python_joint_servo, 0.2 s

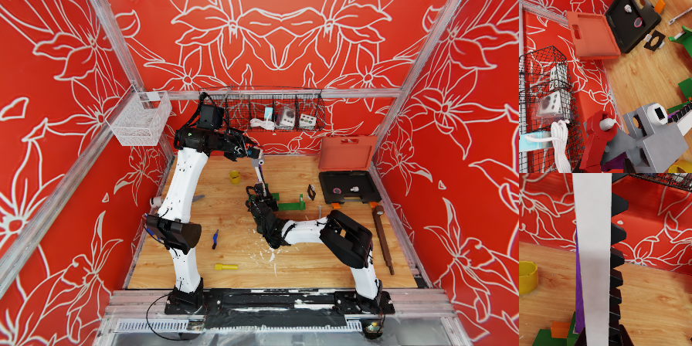R joints 59 118 67 36 59 -1, 383 44 156, 99 -3 -12, 0 -97 23, 18. L joints -14 110 136 -69 35 99, 416 91 376, 42 -72 -56, -56 28 -78, 27. Camera -138 59 881, 65 1 -76, 0 -100 -1
right.servo_j([1.034, 2.052, 1.163, 0.633, 1.026, -0.011])
right.gripper.move(0.018)
left.servo_j([-0.249, 1.918, 2.371, -1.209, 0.619, 1.728])
left.gripper.move(0.027)

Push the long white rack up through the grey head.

right.servo_j([1.033, 2.017, 1.177, 0.693, 1.041, -0.016])
right.gripper.move(0.000)
left.servo_j([-0.250, 1.917, 2.367, -1.213, 0.621, 1.727])
